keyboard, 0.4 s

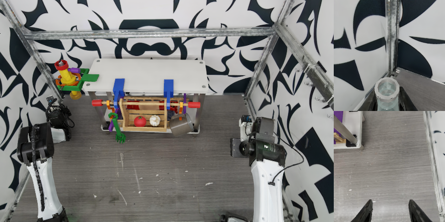R 271 672 376, 2 83 56, 100 1 -6, 53. L -602 804 706, -51 7 86, 86 1 51, 30. Camera 889, 0 77 63, 100 1 0

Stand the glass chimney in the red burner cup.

L> d27 r72 s48 e7 x7
